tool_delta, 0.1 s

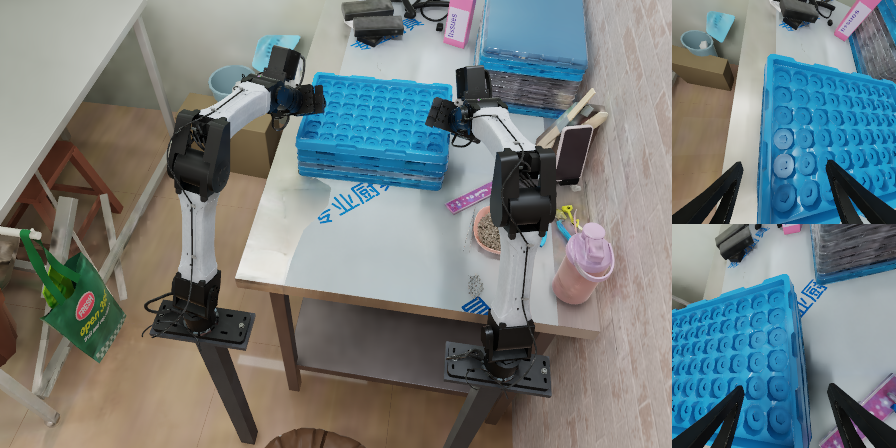R 263 928 1010, -8 73 68, 94 28 -19, 87. L -80 921 1068, 32 71 63, 94 -29 -16, 86. Camera 1088, -1 79 61, 100 1 0

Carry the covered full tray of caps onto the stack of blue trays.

R497500455501501498499 L492493457501500499501
